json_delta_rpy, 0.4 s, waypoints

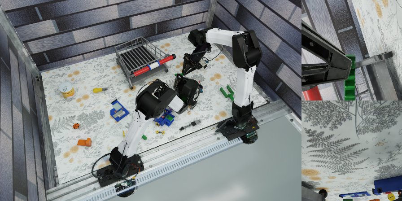R 343 -175 91, -6 55 -84, -100 -2 5, 12. L 329 -131 94, 96 -24 -14, -6 33 -94, 16. Camera -344 303 955, 55 -22 -81, -38 -92 0

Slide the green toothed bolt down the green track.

{"right": {"position": {"x": -0.3, "y": 0.0, "z": 0.0}, "rotation": {"roll": 0.0, "pitch": 0.1, "yaw": 0.0}, "grip": 0.07}, "left": {"position": {"x": -25.3, "y": 7.5, "z": 2.3}, "rotation": {"roll": 0.3, "pitch": 0.1, "yaw": 0.1}, "grip": 0.61}}
